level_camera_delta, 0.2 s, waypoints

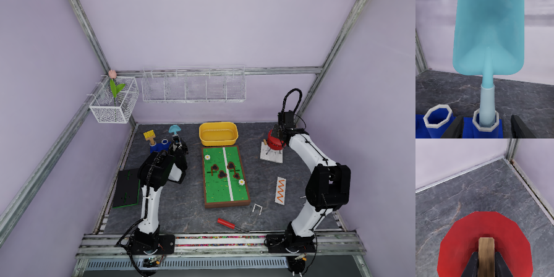R 393 692 612, 31 68 67, 90 3 -44, 14. L -189 783 630, -27 2 96, 96 1 27, 47. Camera 877, -1 77 64, 100 1 0

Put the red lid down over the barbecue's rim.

R502519503495500500486 L500500500500500500501
